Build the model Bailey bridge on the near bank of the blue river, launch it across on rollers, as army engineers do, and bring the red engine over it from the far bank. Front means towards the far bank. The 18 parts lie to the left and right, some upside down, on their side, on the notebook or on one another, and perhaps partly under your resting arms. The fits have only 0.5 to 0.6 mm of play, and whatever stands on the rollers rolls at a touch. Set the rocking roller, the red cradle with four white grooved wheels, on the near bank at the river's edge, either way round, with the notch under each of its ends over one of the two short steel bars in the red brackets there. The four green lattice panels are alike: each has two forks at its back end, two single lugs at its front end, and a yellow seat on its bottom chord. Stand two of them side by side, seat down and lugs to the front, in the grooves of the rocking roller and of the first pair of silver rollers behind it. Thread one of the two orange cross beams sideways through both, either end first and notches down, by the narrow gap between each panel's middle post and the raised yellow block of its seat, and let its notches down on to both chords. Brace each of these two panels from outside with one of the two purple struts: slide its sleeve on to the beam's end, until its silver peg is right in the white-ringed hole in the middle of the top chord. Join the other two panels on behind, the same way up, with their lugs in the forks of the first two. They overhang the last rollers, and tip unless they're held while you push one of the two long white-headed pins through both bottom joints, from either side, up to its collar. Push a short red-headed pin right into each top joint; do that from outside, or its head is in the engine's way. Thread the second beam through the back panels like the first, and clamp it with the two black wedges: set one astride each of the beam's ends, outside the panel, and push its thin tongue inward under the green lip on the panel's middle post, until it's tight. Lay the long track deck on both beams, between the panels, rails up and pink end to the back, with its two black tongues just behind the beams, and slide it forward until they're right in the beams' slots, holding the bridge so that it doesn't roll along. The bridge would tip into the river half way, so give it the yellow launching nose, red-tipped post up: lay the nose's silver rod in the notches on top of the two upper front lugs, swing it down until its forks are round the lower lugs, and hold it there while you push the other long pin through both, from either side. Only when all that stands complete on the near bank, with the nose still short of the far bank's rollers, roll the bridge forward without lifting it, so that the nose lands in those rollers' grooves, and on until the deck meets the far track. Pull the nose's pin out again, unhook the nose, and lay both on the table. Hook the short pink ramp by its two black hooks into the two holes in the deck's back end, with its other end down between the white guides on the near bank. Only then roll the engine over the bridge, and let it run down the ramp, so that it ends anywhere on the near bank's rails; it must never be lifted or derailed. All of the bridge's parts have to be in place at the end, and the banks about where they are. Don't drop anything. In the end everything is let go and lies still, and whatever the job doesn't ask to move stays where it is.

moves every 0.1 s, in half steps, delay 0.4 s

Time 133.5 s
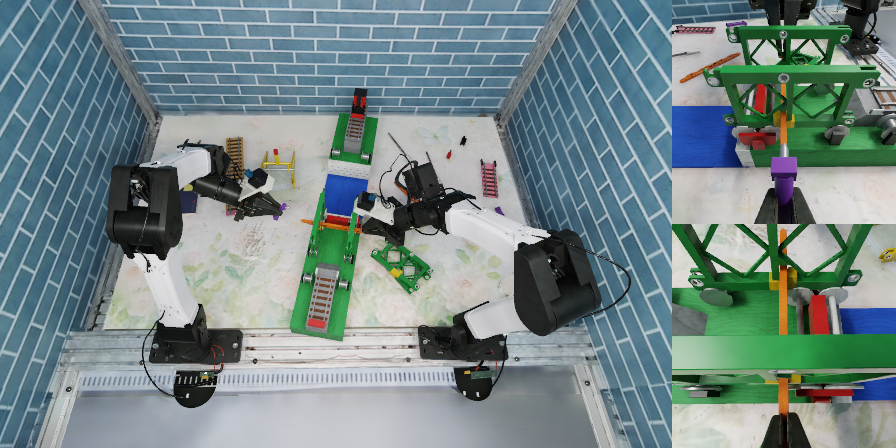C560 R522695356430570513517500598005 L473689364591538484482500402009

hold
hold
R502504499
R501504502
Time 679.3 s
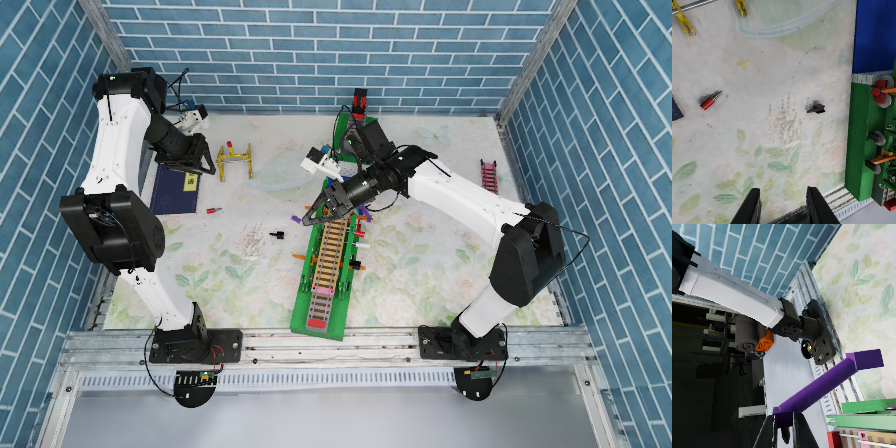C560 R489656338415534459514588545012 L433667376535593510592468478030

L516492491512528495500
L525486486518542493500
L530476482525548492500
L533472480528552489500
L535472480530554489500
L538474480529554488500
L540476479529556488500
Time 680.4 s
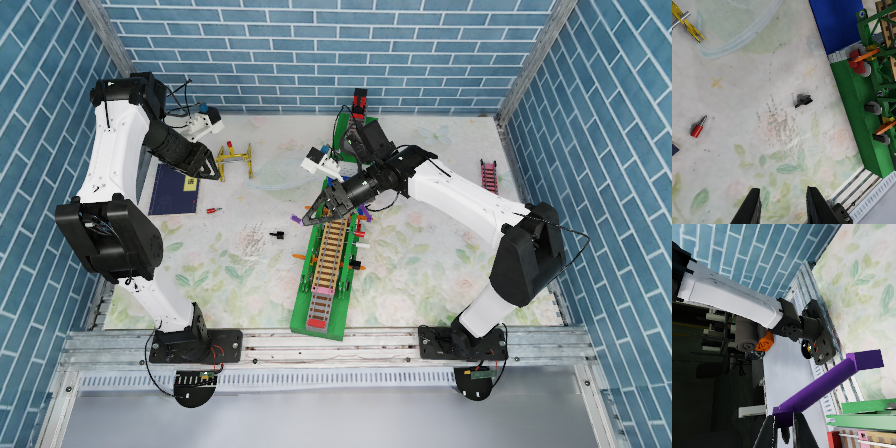C560 R489656338415534459514588545012 L438664372544589510577469444030

L546478470531554486500
L546478468531554486500
L548478466532554485500
L549478465531552484500
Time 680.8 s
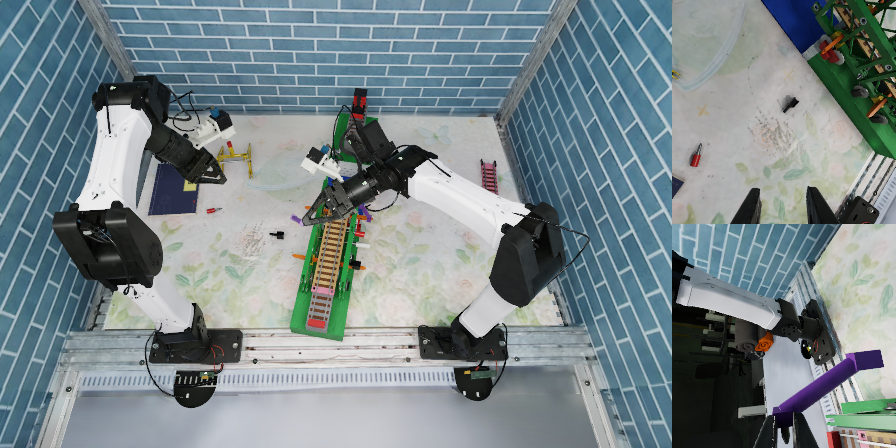C560 R489656338415534460514588545012 L443662369550586509558474423030

L549478462532552482500
L551478461532552482500
L551480461532552482500
L552480462534550481500
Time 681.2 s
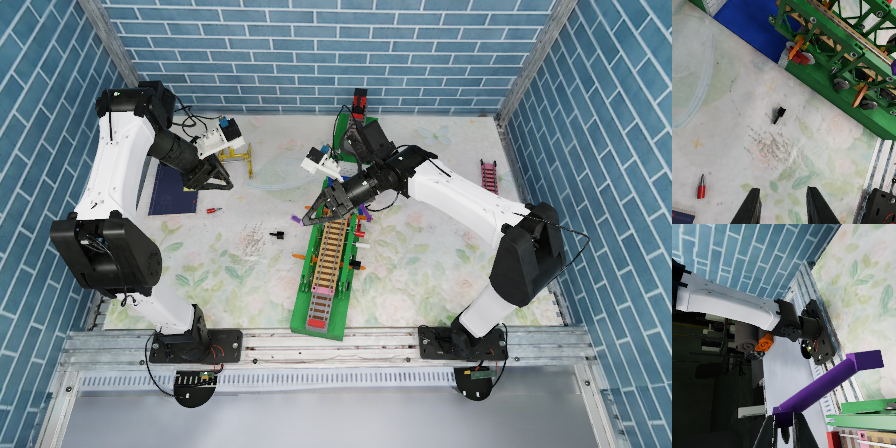C560 R489656338415534460514588545012 L449660364556582507537483409030

L550482467534546481500
L547482469532544482500
L547480472534542481500
L546482473534540481500
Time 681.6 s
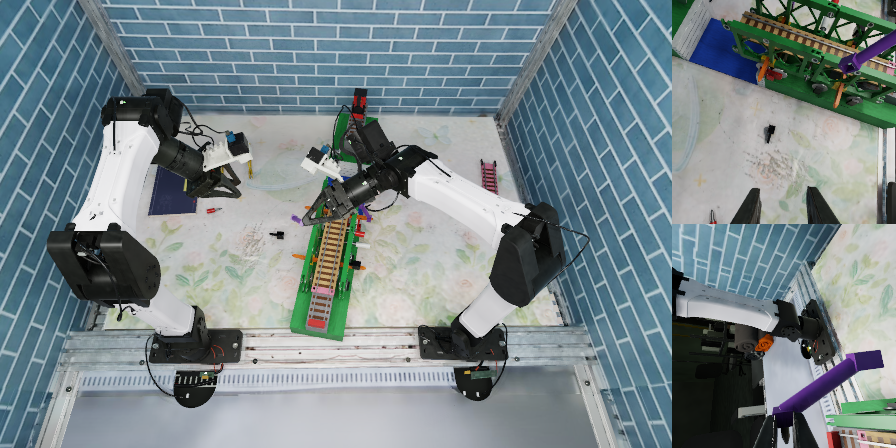C560 R489656338415534460514588545012 L455659358563578504513495401030

L546484473534540481500
L547484475535538483500
L550486478535538483500
L551486477535536483500
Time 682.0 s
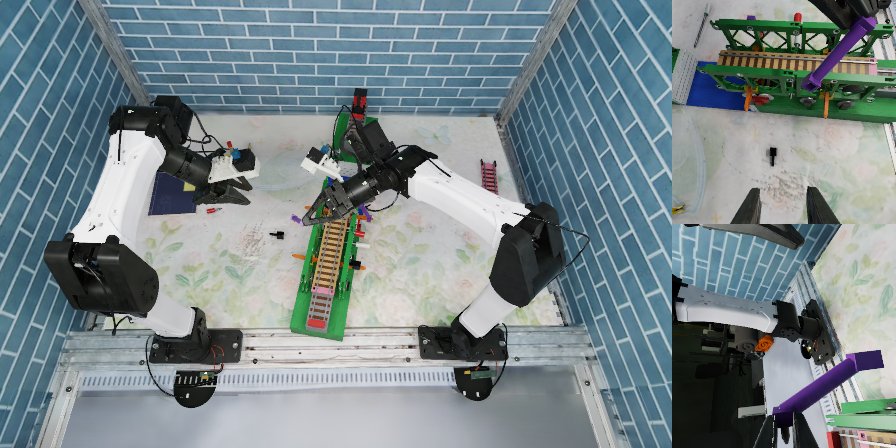C560 R489656338415534460514588545012 L461658354568573501492509401030

L550488478534534481500
L544488480531530481500
L538488486525526483500
L532488488522522486500
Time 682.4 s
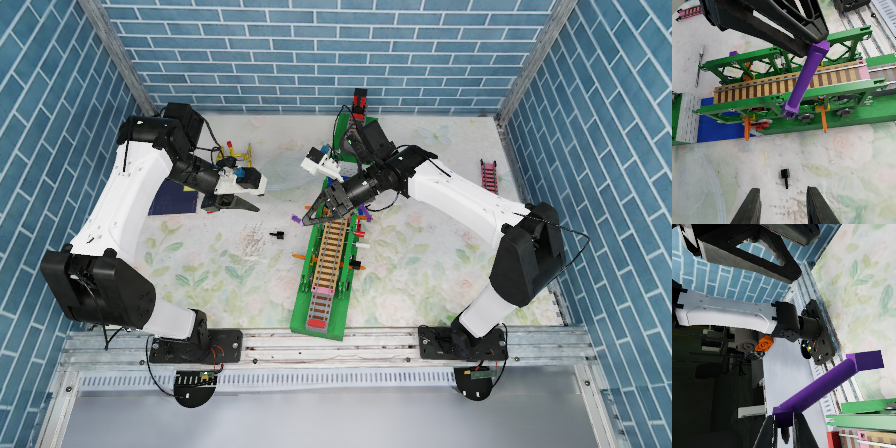C560 R489656338415534460514588545012 L467658350572569499475525406030

L529490488516518488500
L527492485514516488500
L524490485512514489500
L519490489511510491500
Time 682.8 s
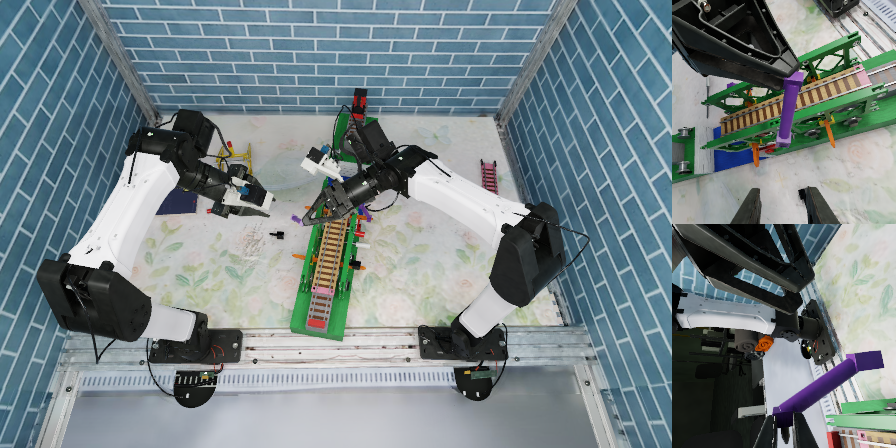C560 R489656338415534460514588545012 L472658347576565498464539415030

L518490487506510492500
L517492486505510493500
L515494487502508493500
L511494488502506493500
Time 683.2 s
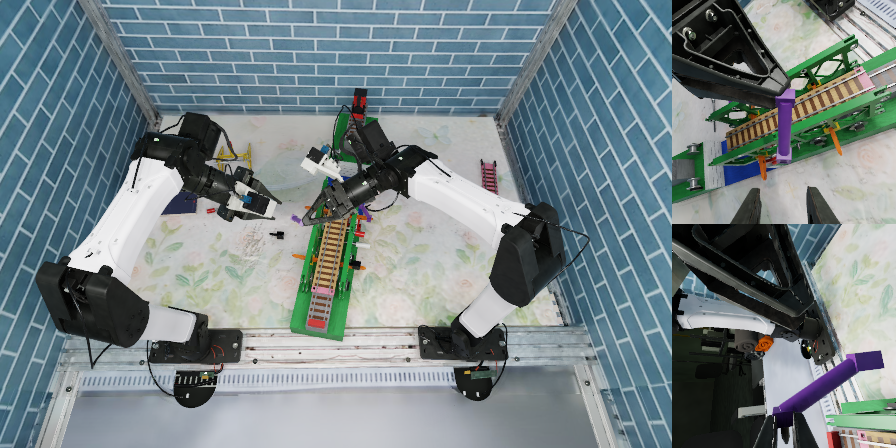C560 R489656338415534460514588545012 L475658345577563497460546420030

L508492491500504494500
L509490492500504494500
L509490492500504494500
L509490492500504494500
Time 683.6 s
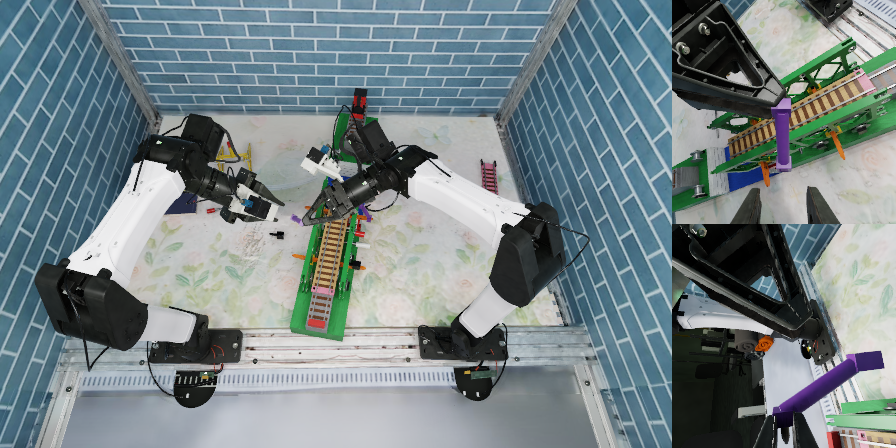C560 R489656338415534460514588545011 L476658344578563497458548423030

L508492493
L505494496
L503496497
hold
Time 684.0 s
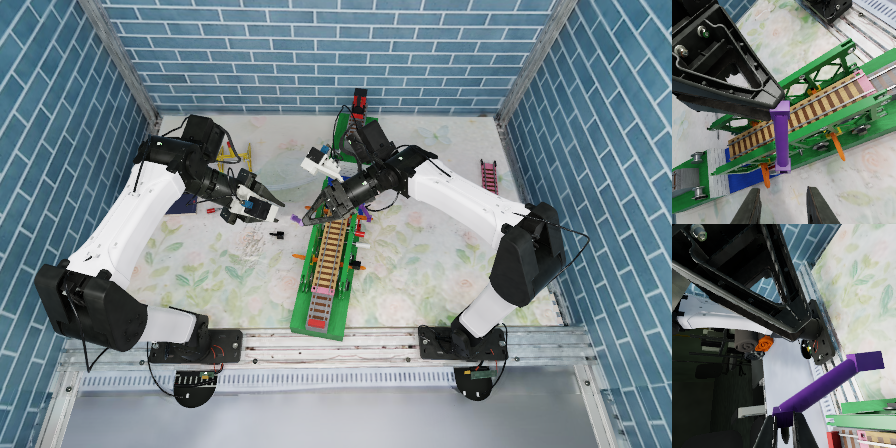C560 R489656338415534460514588545011 L477658344578562496458548423030

hold
hold
hold
L504502502499500498500
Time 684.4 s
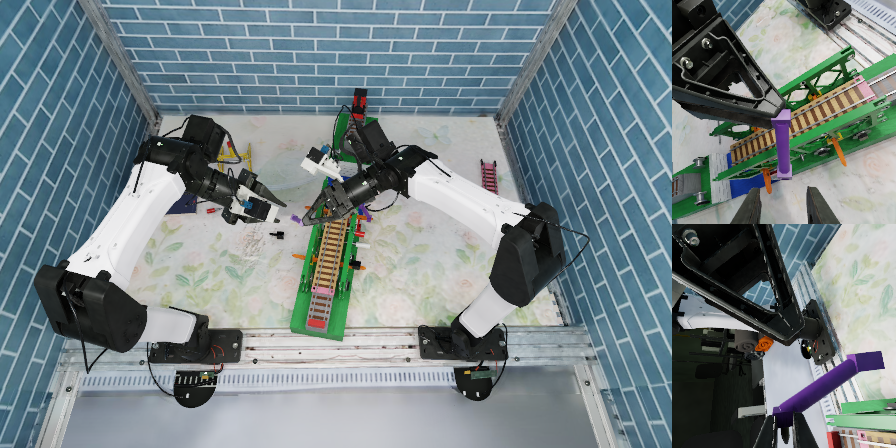C560 R489656338415534460514588545011 L478657343580560495458549423030

L510506502495502497500
L520512504490502495500
L525522505488502495500
L521524506486502496500
L518528508487500498500
L518524508490498501500
L517524507491496502500
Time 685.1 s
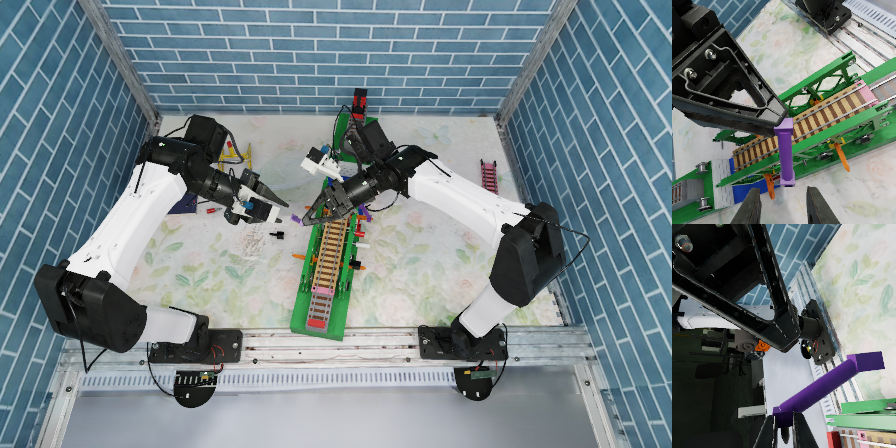C560 R489656338415534460514588545011 L479657343581559494458550425030

L515522505491496502500
L514524507493496501500
L514524507494496502500
L511522504494496502500
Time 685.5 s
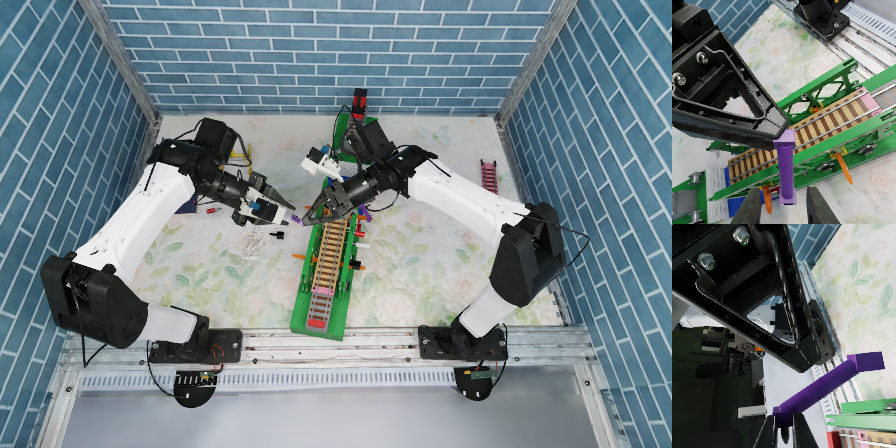C560 R489656338415534460514588545011 L482659343581557491457549424030

L510518502494496502500
L504514505494496502500
L501510504495496504500
L500510506495496504500
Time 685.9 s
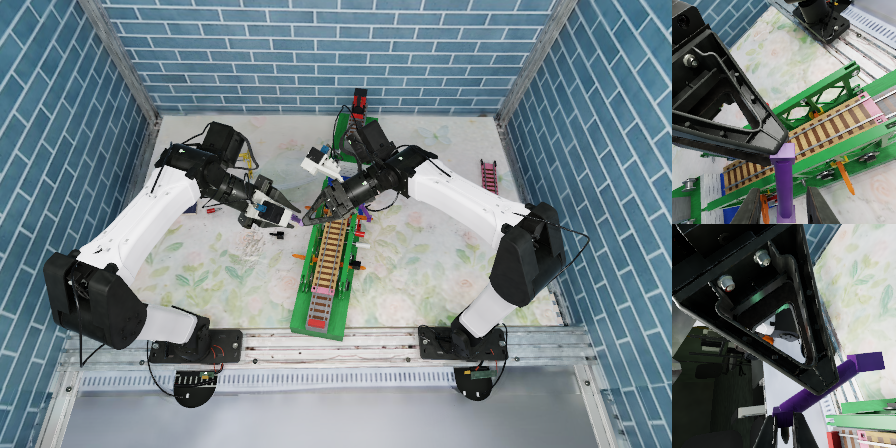C560 R489656338415534460514588545011 L485661342582557489457547423030

L498510504495496504500
L498510504
L498510504
L498510504497498503470
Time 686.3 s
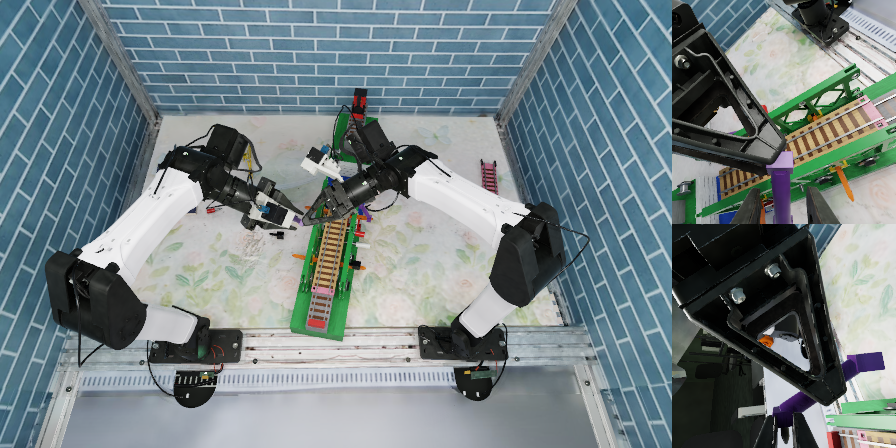C560 R489656338415534460514588545011 L486662342582557489457546422030

L498510504497498503470
L498508504498498504488
L497508503498498504492
L497508503498500504492
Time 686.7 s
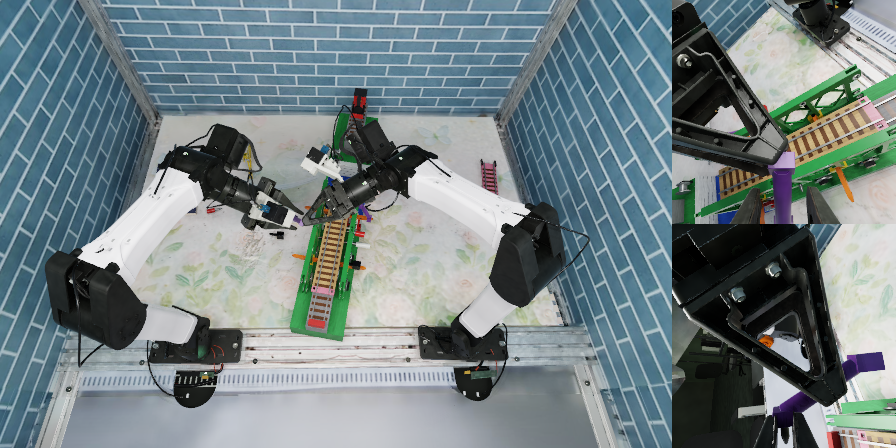C560 R489656338415534460514588545011 L486662342582556489458546422021

L497508503500500503492
L498508504
L498506504
L498506504
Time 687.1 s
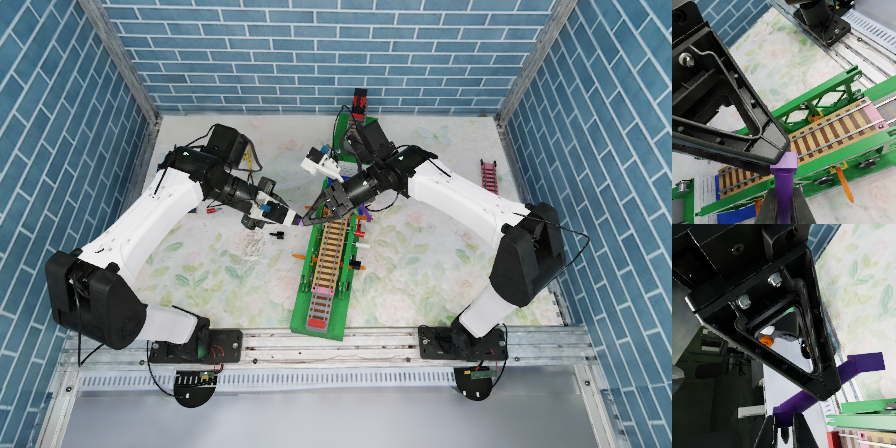C560 R489656338415534460514588545011 L486662342582556489458545421009

L497506503
L497504503
L498504501
L498504501
L498504501
L498504501
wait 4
R500496500498498501520
R500496500498498501520
R499496498498498501516
L503488497
L503488497
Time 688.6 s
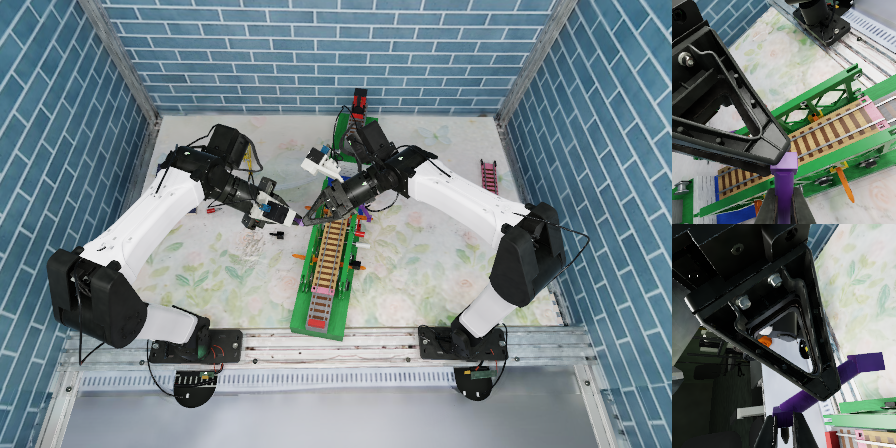C560 R489657338415535460515588545013 L486663342582556488458545422009

L503488497
R501500504 L503488497
R504502505499500498500 L503490497
R507502505 L502490499
R511504504 L502492499
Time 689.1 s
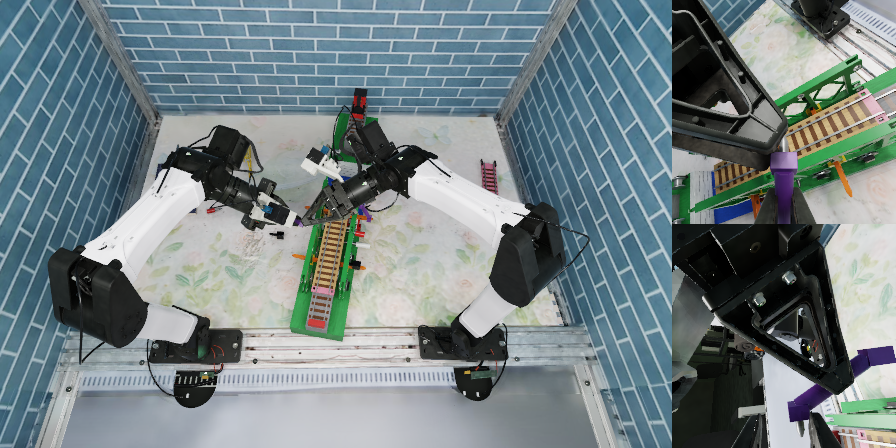C560 R489656338415535460515588545030 L486664343580559489457544421009

R522502507497500497500 L500494500
R532498509 L500494500
R536496514 L501494502
R534504515 L503492500
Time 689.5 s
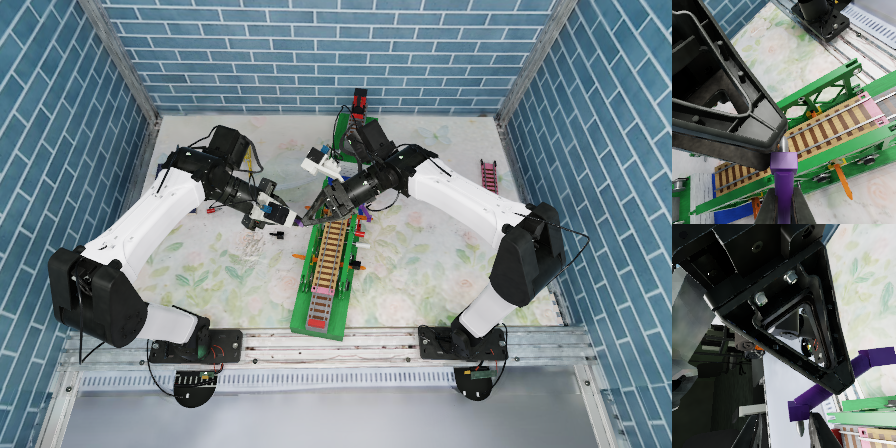C560 R489656338416535459515588545030 L486664343581558489457544421009

R529510512498500494500 L503494500
R525514510496500493500 L500496500
R521520511496500493500
R517520514496502493500
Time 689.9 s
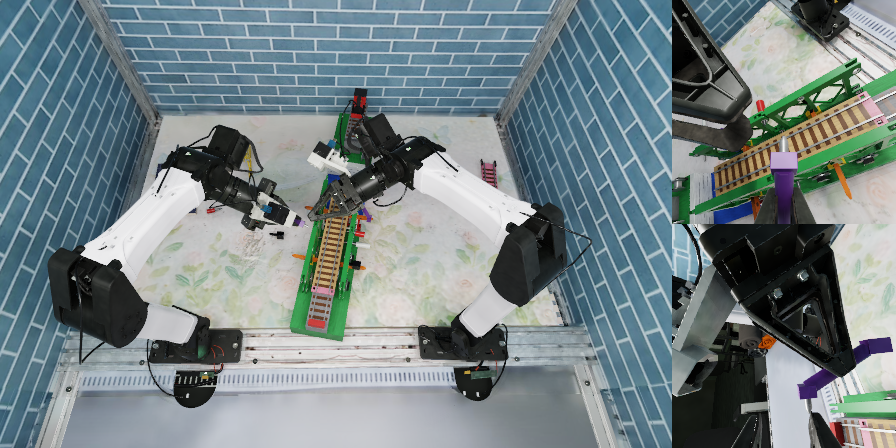C560 R493652339415533459513588545030 L486664343581558489457544421009

R516520515498502494500 L502496499
R516516518499504496500
R510518515499502496500
R508520512498502494500
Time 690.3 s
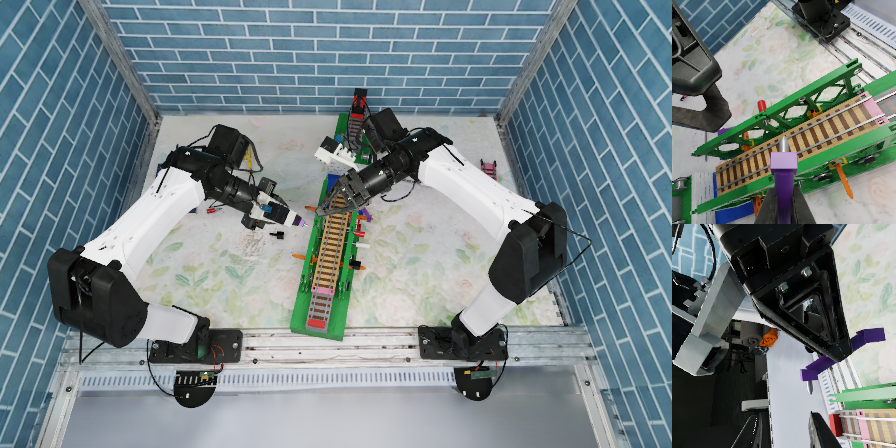C560 R496650340415533458512588545030 L486664343581558489457545421009

R505522509496502493500
R505522509496502493500
R505522509496502493500
R504522510496502493500
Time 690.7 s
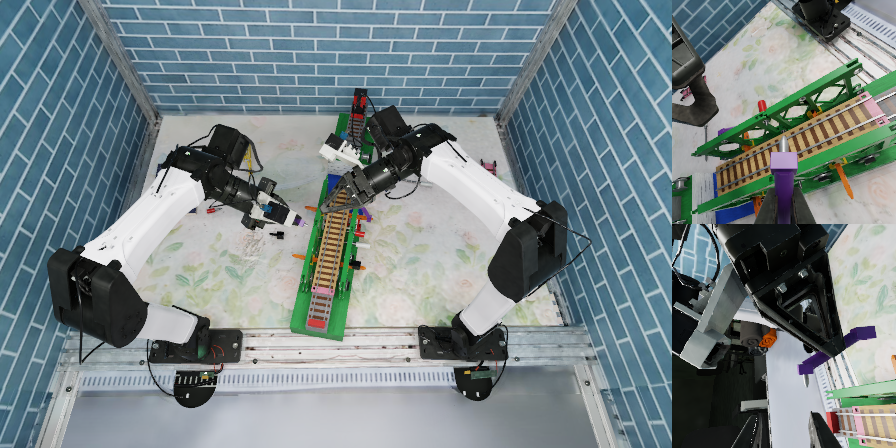C560 R498650342415533459512588546030 L486664343581558489457545421009

R502520509498502494500
R502514506
R501508502
R501508502
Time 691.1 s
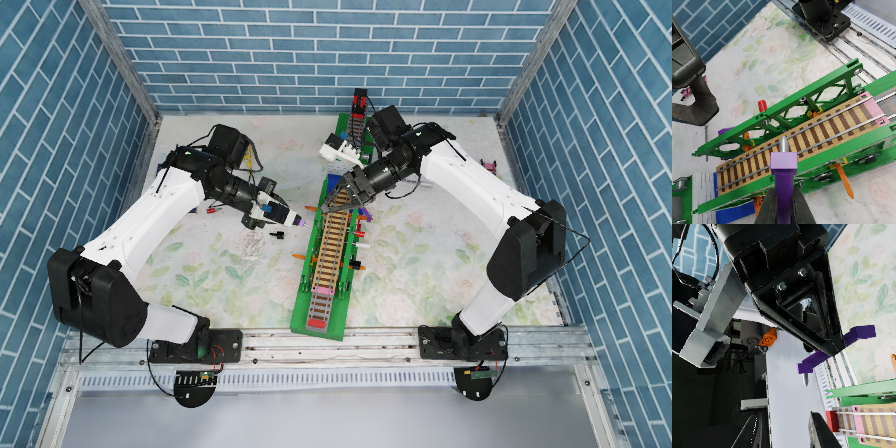C560 R498650342415533459512588546030 L486663343581558489457545421009

R501508502
R501506502
R502506499
R502504499
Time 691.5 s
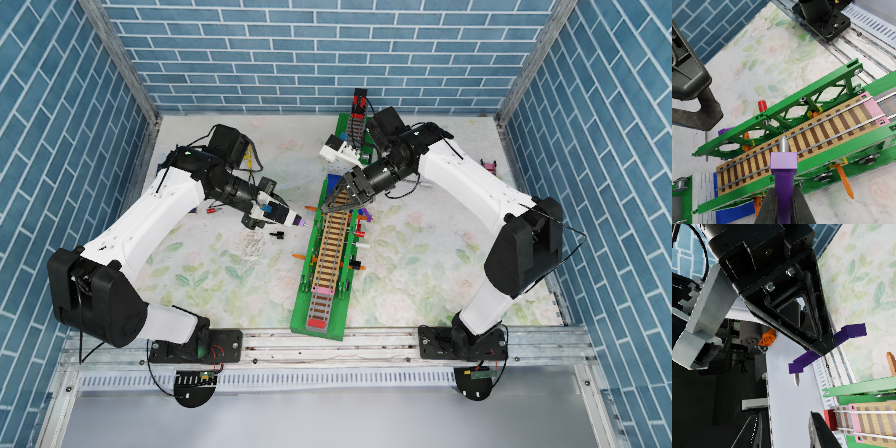C560 R498651342415533458513589545030 L486663343581558489457545421009

hold
hold
hold
hold
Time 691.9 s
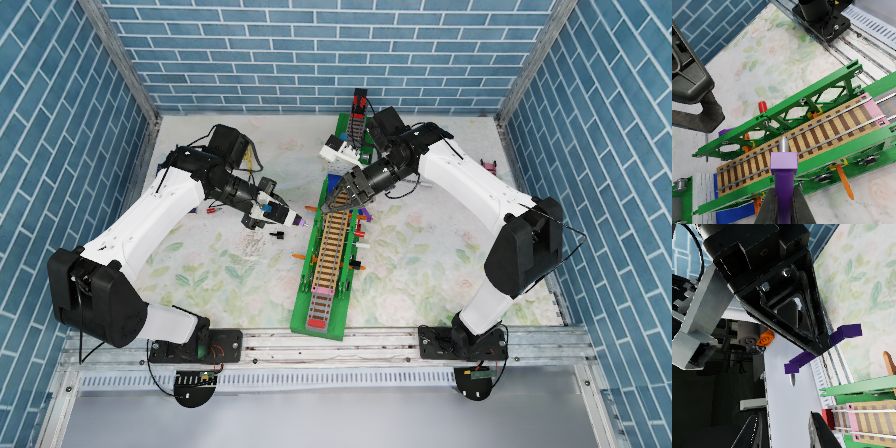C560 R498652343416534459514588545030 L486663343581557489457545421009

hold
hold
hold
R503502497498502491506 L487500498496500501492
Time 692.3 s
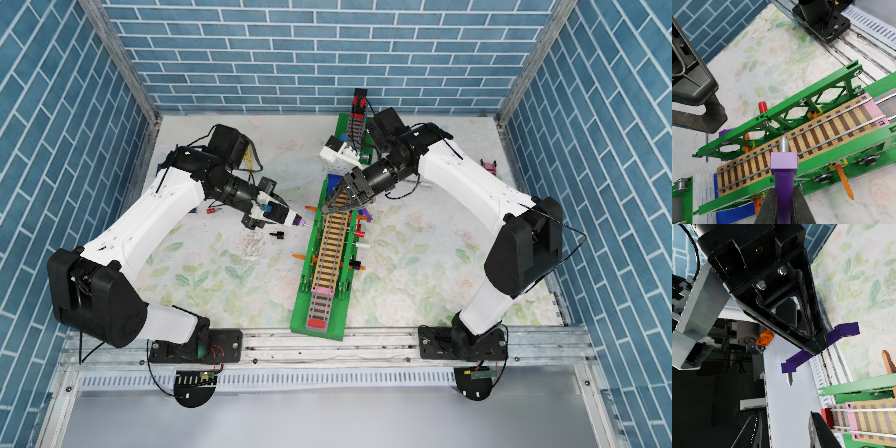C560 R498653343416535459515588545030 L486663343581557489457545421009

R507506496494504481506 L475498498491500502492
R510506499494508468500 L451498514486496502492
R508502503493510461500 L434502528480492501492
R505500506494510468500 L449510523479496503492
R504510507491512463500 L453520525473494502492
R504518505490512455500 L454524530469490501492
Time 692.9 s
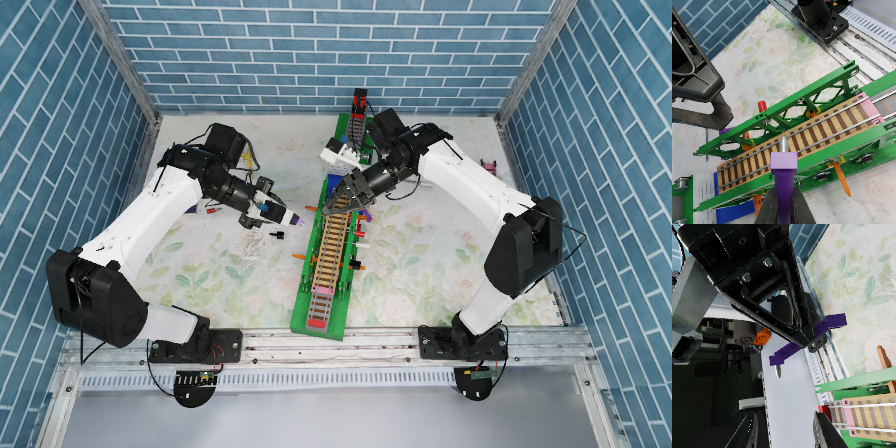C560 R499654343417538460519588544036 L484662343581557489458545421009

R500514503491510463500 L461522526472490501492
R500514503494512463500 L459534536467488502492
R503518503494516460500 L465540539464488502492
R500516503495514464500 L469540538466488501492
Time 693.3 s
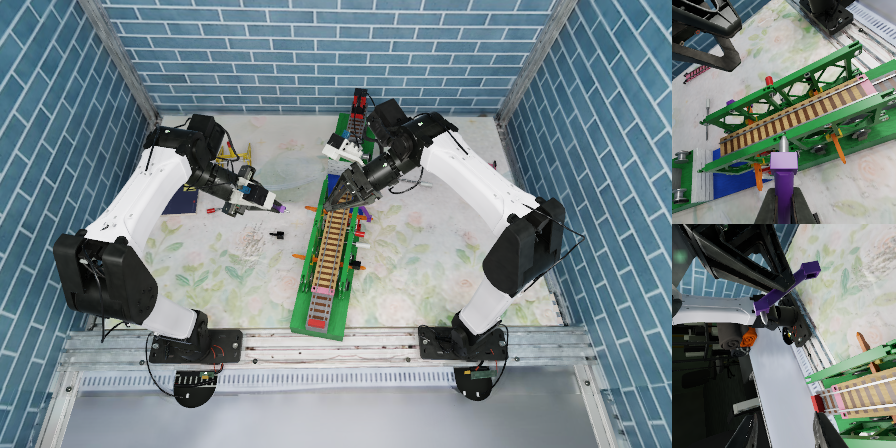C560 R501653345421550464534584543036 L475662350581557490462539416009

R498516504497516466500 L473550542470488499492
R500518506497516466500 L480554544475490498492
R498516507498518464500 L483560557479490497492
R497512505499514472500 L487550543482492497492
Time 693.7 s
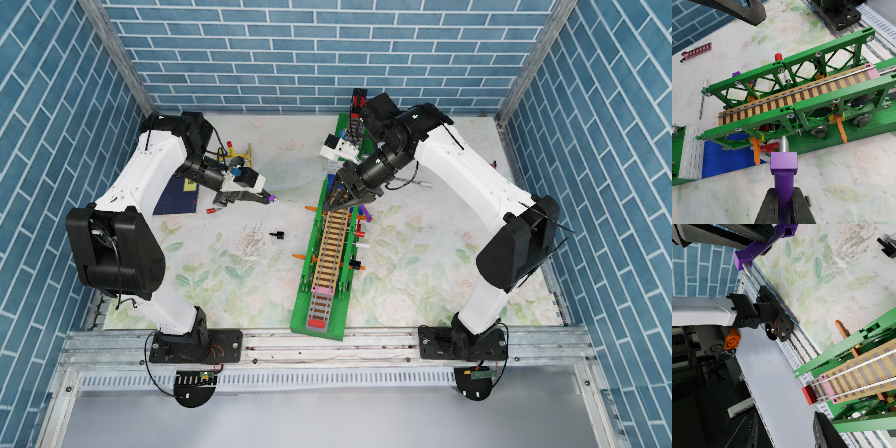C560 R501655345429563468550577540036 L468665357582556489469528409009

R500514506499516472500 L501556544486494496492
R498516507501518470500 L516562542486494496492
R497516508502518466500 L523572551485494495492
R495518510505522464500 L543576543480492496492
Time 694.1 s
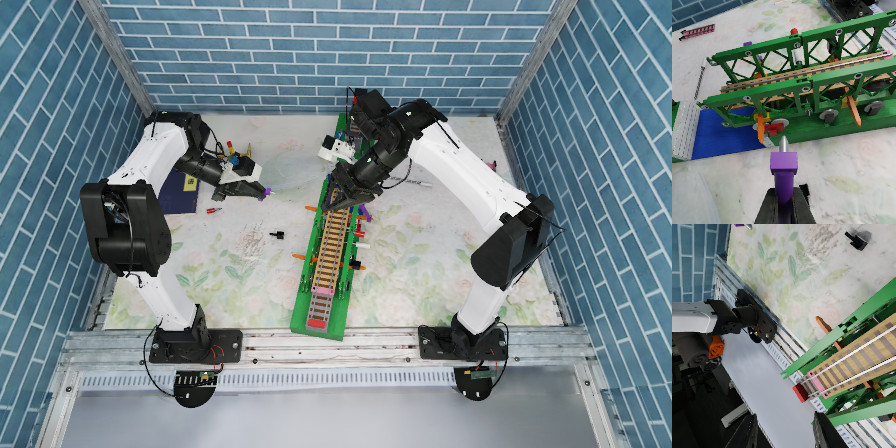C560 R501656346437573472563568537036 L465672365583555488474519405009

R496520511508526461500 L563570533476490497492
R499520508508522467500 L557552519479490497492
R498520513511526464500 L556546504477490498492
R498522515515530463500 L551544495476490500492
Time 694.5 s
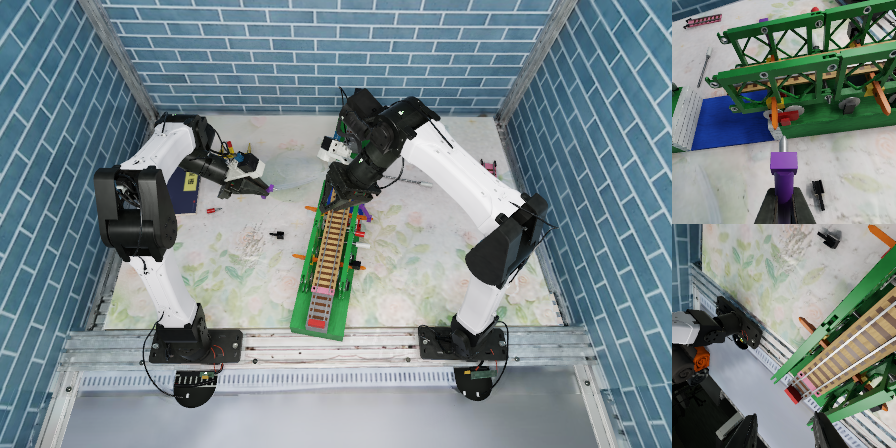C560 R500658347445581478573559534036 L466680372584553488477515404009

R495524518520534462500 L549540489477492498492
R496526520521536460500 L548530488482494500492
R494524527527538464500 L539522490486494499492
R492524531531540465500 L532516491490494501492
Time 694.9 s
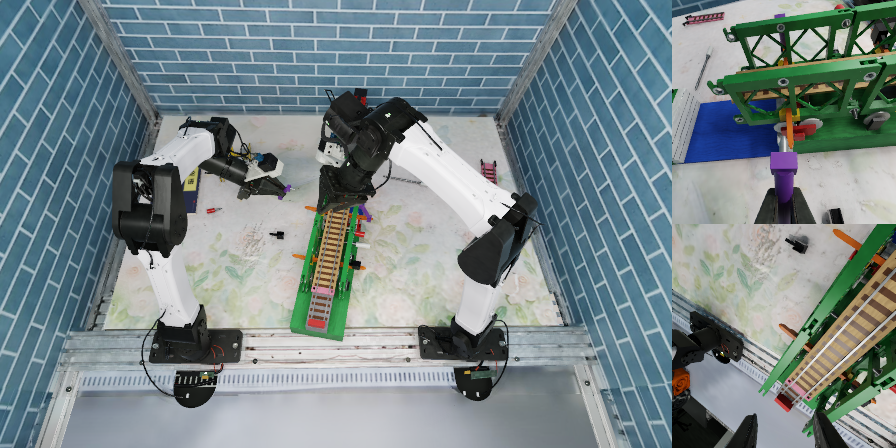C560 R500660348457589486584545530036 L475685375585551487479511403009

R494524527536542468500 L523512490490496501492
R492522528539542471500 L518506490493496501492
R492520531543542476500 L511504491494498500492
R491526532544542477500 L505504490
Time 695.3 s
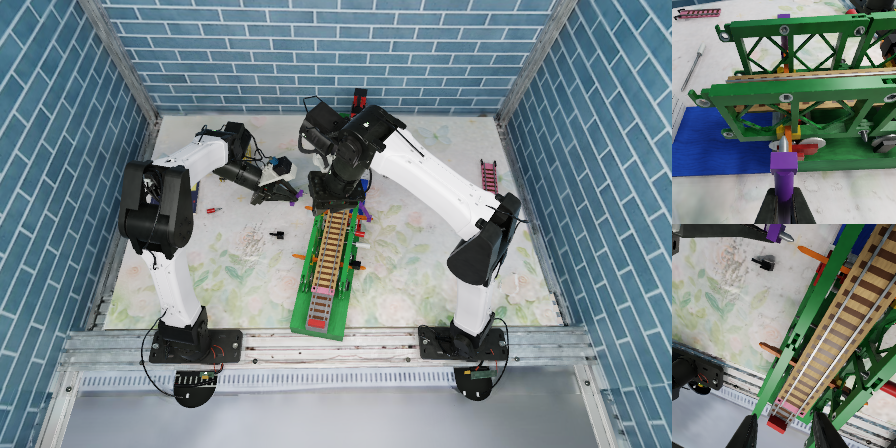C560 R498664349473596500594527522036 L482689374585550486481504402009

R491530532548540479500 L502504490
R489530530549540481500 L502506490
R491528532552538486500 L502506490
R491522532553536491500 L502506490
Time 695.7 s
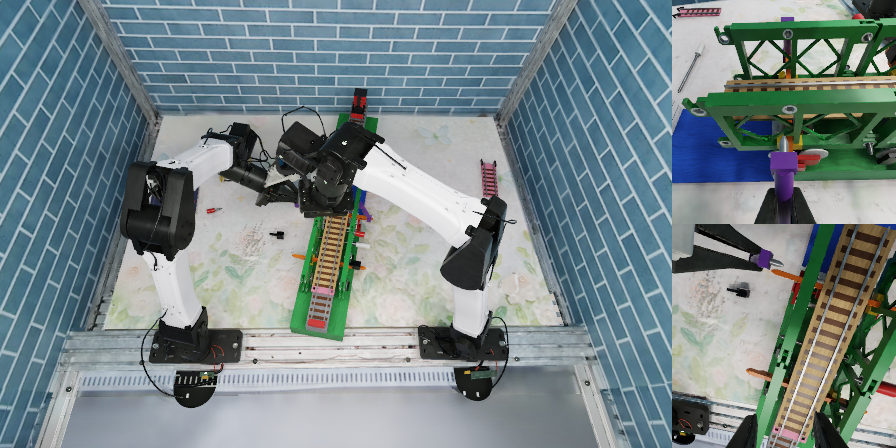C560 R496666350487597519599511510036 L485690373586550486482503402009

R494516529543528494500 L502504490
R494508527540524497500 L502502493
R494508524537520500500
R496514517537520497500
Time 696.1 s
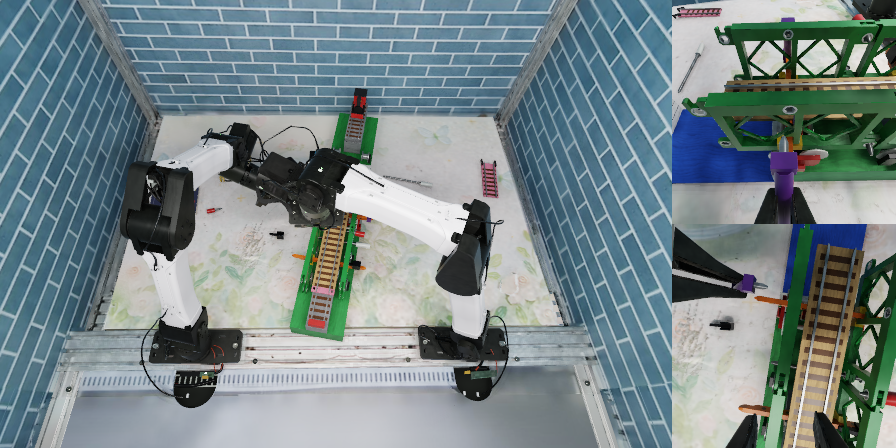C560 R495671351500592539600501498036 L485690373586550486482502402009

R495508512530514498500
R495502510527512500500
R498504510524510497500
R501504507519508497500
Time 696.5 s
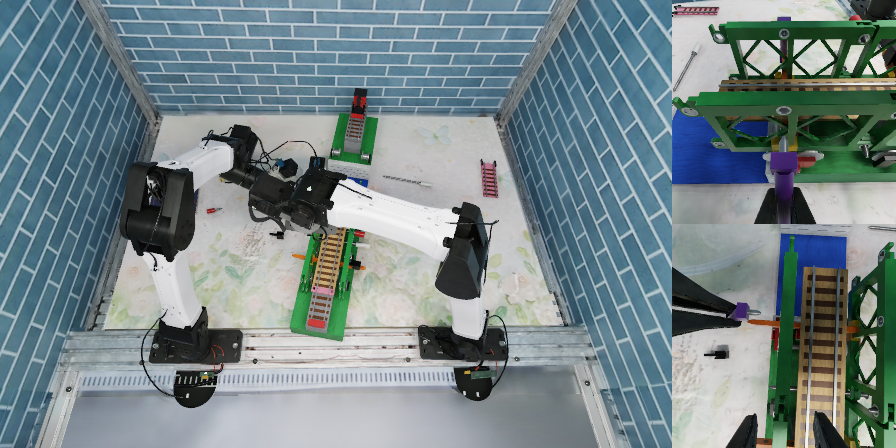C560 R495674353506585552599500489036 L485690372586549485482501402009

R500498506516506497500
R499496508513506499500
R501496507511506498500
R500498506511504498500
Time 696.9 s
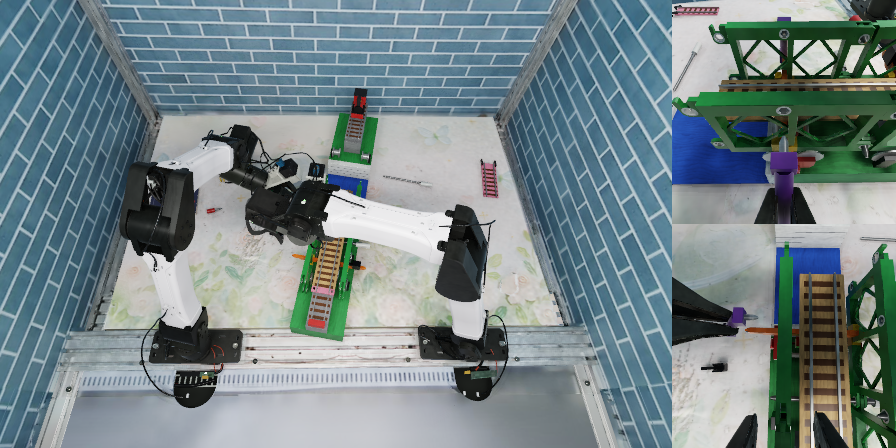C560 R495676353509580559599500485036 L485690372586549485482501402009

R501498504510504496500
R500500503507502496500
hold
hold
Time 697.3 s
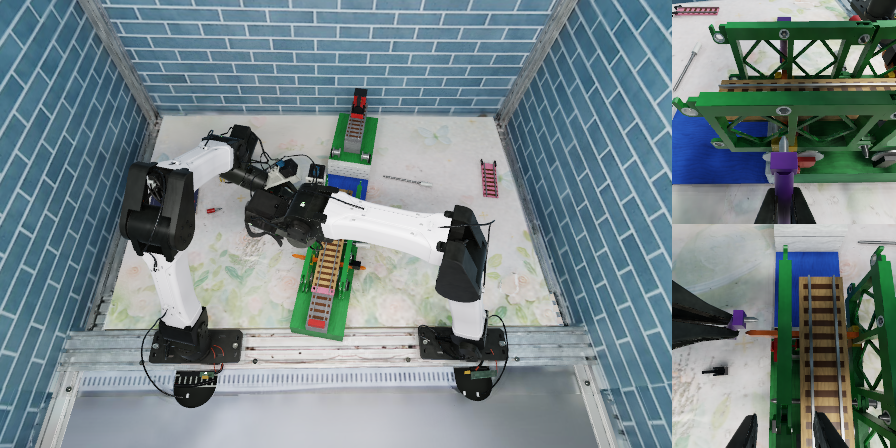C560 R495676353509579561599501484036 L485690372586549485482501402009

hold
hold
hold
hold
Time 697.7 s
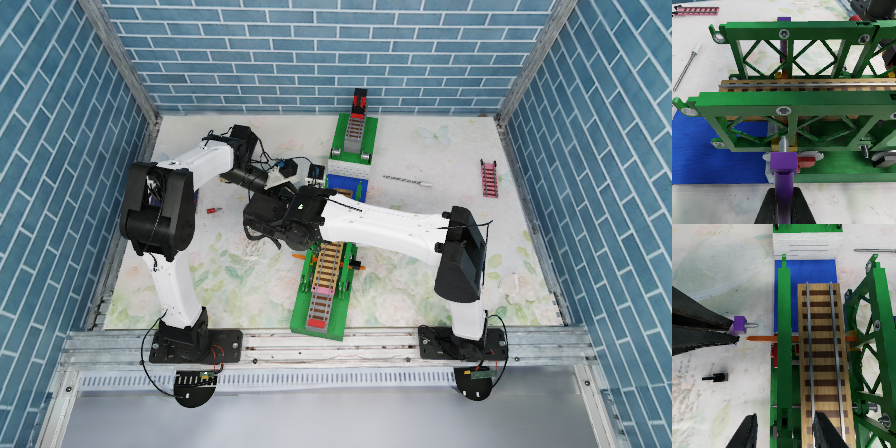C560 R494676354510577564598501483036 L485690372586549485482501402009

R495508507500500503490
R495518512501500504490
R496522514503500503494
R502526514
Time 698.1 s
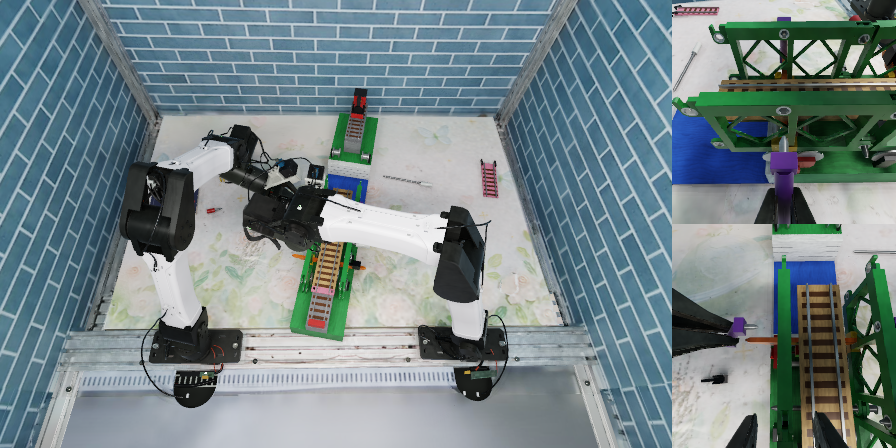C560 R494676354511576564598501482036 L485690372586549485482501402009

R503520513500500500500
R505518512
R506516510
R511518512499500496500
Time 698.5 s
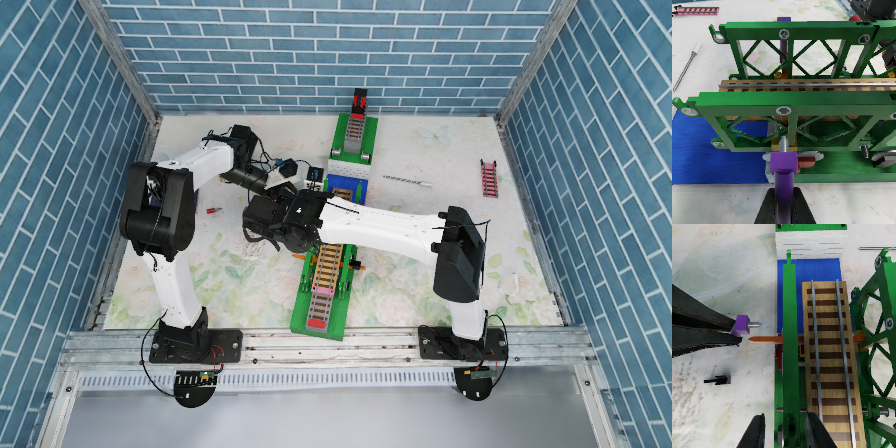C560 R493678354510576564598502482026 L485690372586549485482501402009

R513518512
R513514512
R512512511
R509506511
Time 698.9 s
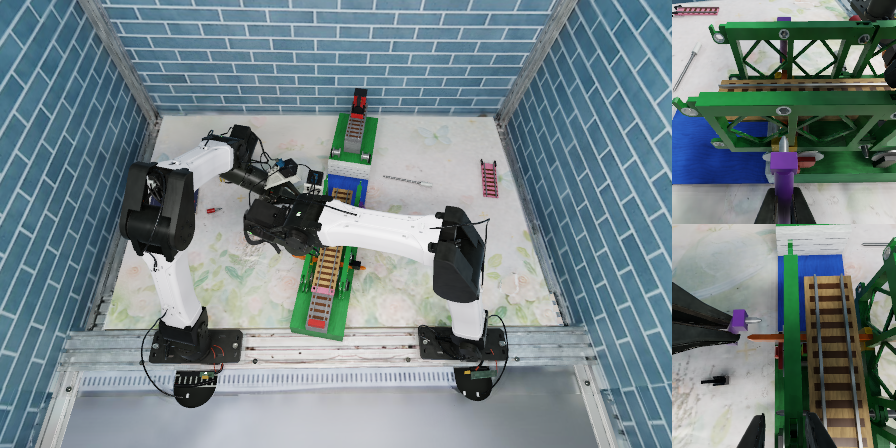C560 R493681354510576565598503482026 L485690372586549485482501402009

R508502509
R509502508
R509502508
R509502508
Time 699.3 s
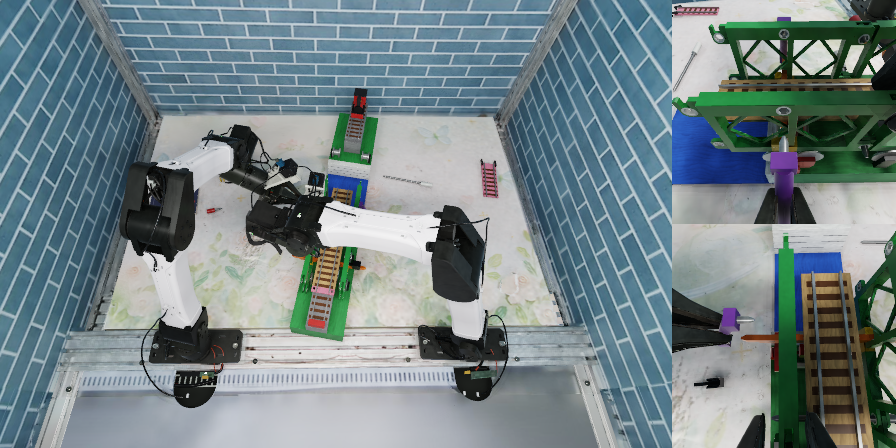C560 R494683355510576564598502482026 L485690372586549485482501402009

R508502506
R505500503
hold
hold
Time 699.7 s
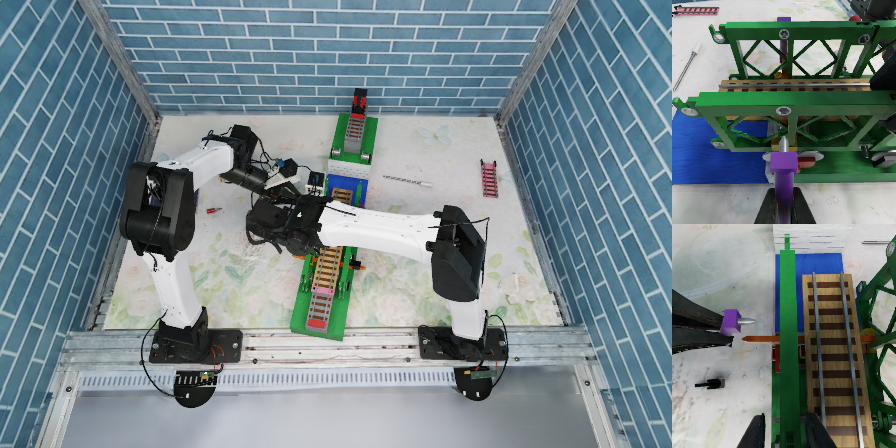C560 R494683355510576564598502482026 L485690372586549485482501402009

hold
R500498500498500501474
R500498500498500501474
R499498498498500501490
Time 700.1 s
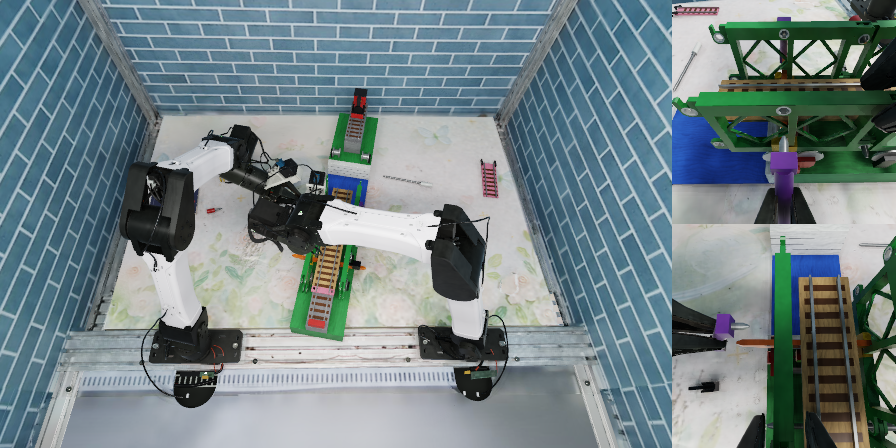C560 R495683356511576564598500483026 L485690372586549485482501402009

R499498498498500501490
R499498498498500501490
hold
hold
